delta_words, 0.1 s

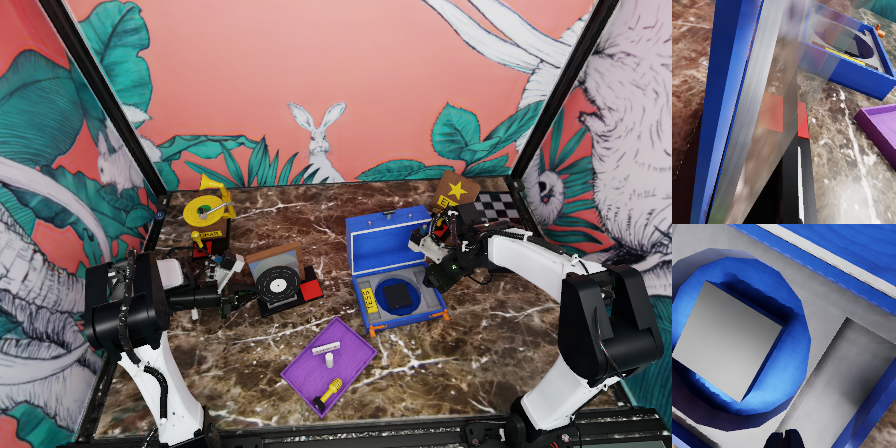R 213 752 427, -37 92 12, 72 20 66, 0. L -198 767 410, 92 30 24, 34 -34 -88, 4. Camera 827, -1 78 63, 100 1 0

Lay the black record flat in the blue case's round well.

R up 2 near 1 tipaway 0 L left 1 away 2 tipaway 0 close 4
